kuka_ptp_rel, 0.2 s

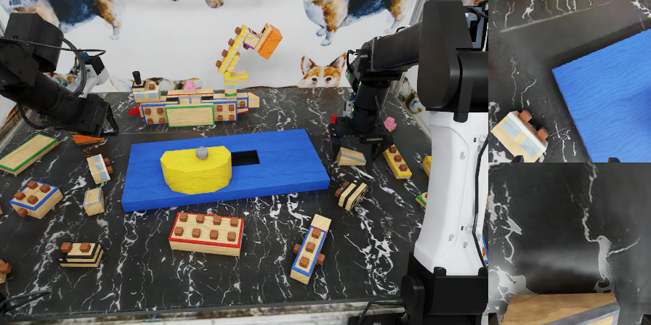R joints -5 120 89 -58 -1 2, 394 -328 18, 0 0 -100, -8 -100 0, 89. L joints -9 84 62 -34 10 7, 366 218 139, 52 -25 -82, -33 -94 8, 51. Camera -158 -35 505, 74 -4 -67, -6 -100 0

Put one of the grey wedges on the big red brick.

R: PTP_REL {A1 -0.02, A2 -0.04, A3 -0.11, A4 0.00, A5 0.00, A6 0.00}
R: GRIP(89.9)
L: GRIP(51.6)
